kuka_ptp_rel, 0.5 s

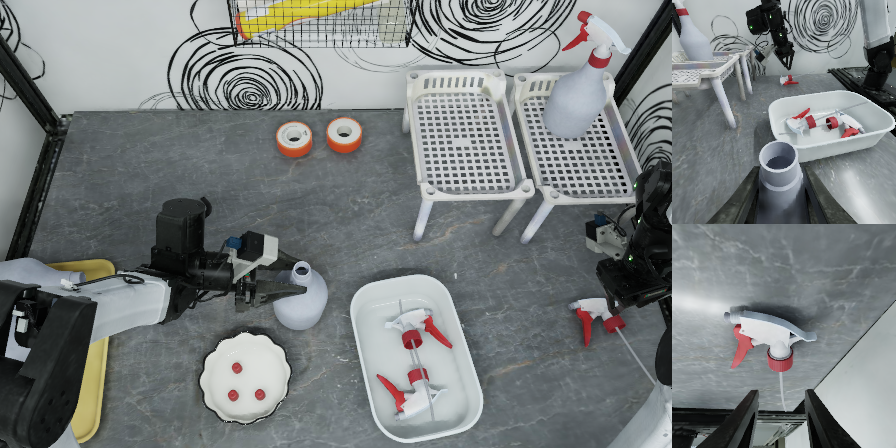R joints -22 115 87 -73 12 -35, 298 -458 76, -24 -12 -96, 26 -96 5, 40. L joints -15 110 50 23 73 38, 326 48 129, -1 -98 -17, -100 2 -3, 35. Camera 6 1 845, 50 -1 -87, -2 -100 0

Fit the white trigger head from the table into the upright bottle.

R: PTP_REL {A1 -1.12, A2 1.93, A3 -5.29, A4 5.95, A5 -0.23, A6 -1.04}
R: GRIP(41.6)
L: PTP_REL {A1 -0.14, A2 -0.08, A3 -0.20, A4 0.38, A5 -0.11, A6 -0.27}
L: GRIP(27.8)
